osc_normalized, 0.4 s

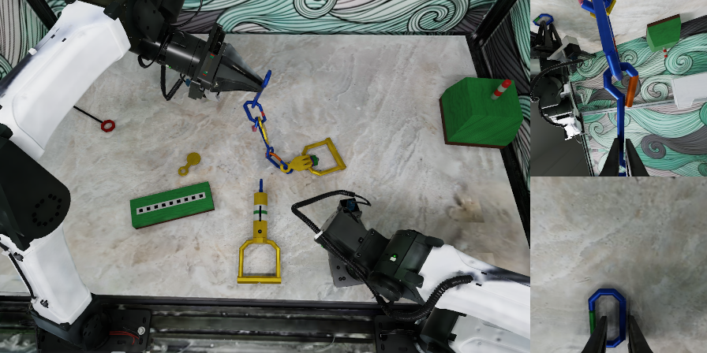R 134 -168 19, 23 5 -97, 17 -99 -1, 18. L 351 14 277, -19 -91 -37, 93 -29 22, 6. Camera -2 -18 698, 42 3 -91, 2 -100 -2

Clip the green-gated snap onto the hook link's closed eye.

[0.001, -0.003, 0.003, 0.000, 0.000, 0.000, 0.63, 0.000, 0.000, 0.000, 0.000, 0.000, 0.000, 1.00]
